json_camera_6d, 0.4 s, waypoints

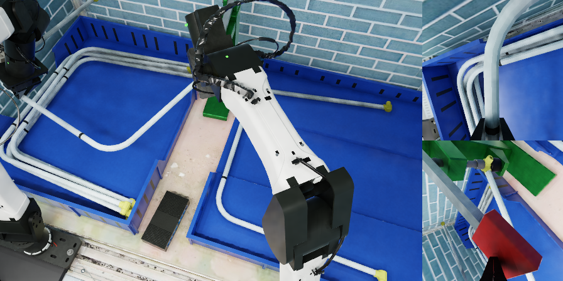R -16 -156 720, -16 -20 97, 25 94 23, 0. L -475 -118 799, -43 53 73, 53 -51 68, 13. Camera 800, -1 -52 -85
{"right": {"position": [-0.016, -0.156, 0.720], "rotation": [0.956, -0.275, 0.098, 0.247, 0.941, 0.231], "gripper": 0.000}, "left": {"position": [-0.475, -0.118, 0.799], "rotation": [-0.731, -0.680, 0.065, 0.533, -0.508, 0.677], "gripper": 0.013}}

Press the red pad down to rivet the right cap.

{"right": {"position": [-0.013, -0.139, 0.747], "rotation": [0.956, -0.277, 0.096, 0.265, 0.957, 0.118], "gripper": 0.000}, "left": {"position": [-0.475, -0.118, 0.798], "rotation": [-0.723, -0.688, 0.062, 0.536, -0.502, 0.679], "gripper": 0.000}}
